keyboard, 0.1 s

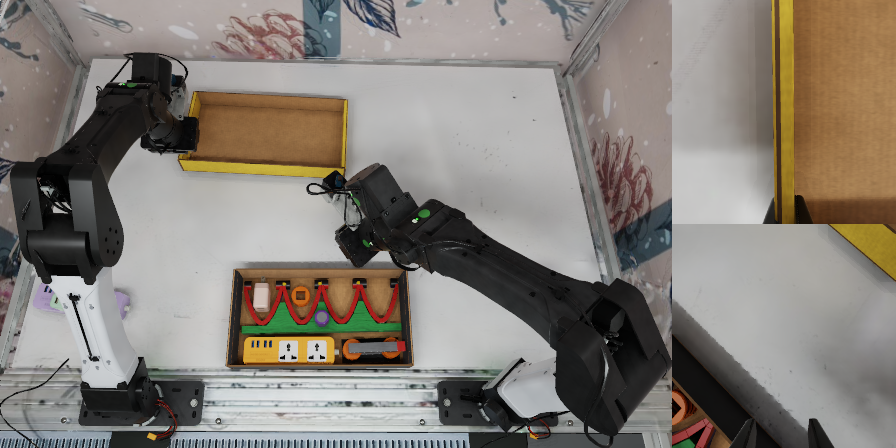R 37 747 288, -40 87 30, 72 10 68, 31. L -292 805 506, 2 95 30, 100 -1 -4, 8. Camera 847, 2 92 38, 100 -2 0

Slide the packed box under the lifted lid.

R> a1 r1 s5 i1 q4 j1 L> d1 f3 w3 x8
